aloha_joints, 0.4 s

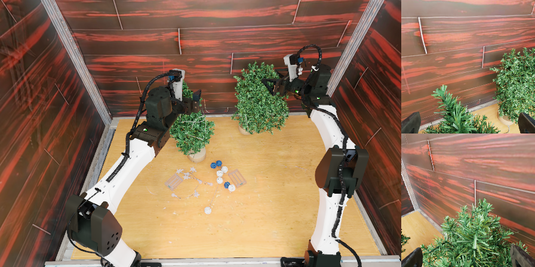R joints 0 126 123 -2 -49 -1, 616 -228 361, 72 70 -5, 70 -72 -4, 90. L joints -22 92 89 0 -2 0, 480 103 414, 93 -36 -5, -36 -93 -1, 91. Camera -122 47 879, 65 1 -76, -1 -100 -3
[-0.380, 1.598, 1.555, 0.000, -0.029, -0.004, 1.00, -0.002, 2.199, 2.149, -0.027, -0.851, -0.023, 0.99]

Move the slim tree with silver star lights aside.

[-0.376, 1.619, 1.547, 0.045, -0.026, -0.009, 1.00, 0.011, 2.205, 2.173, -0.023, -0.831, -0.022, 1.00]
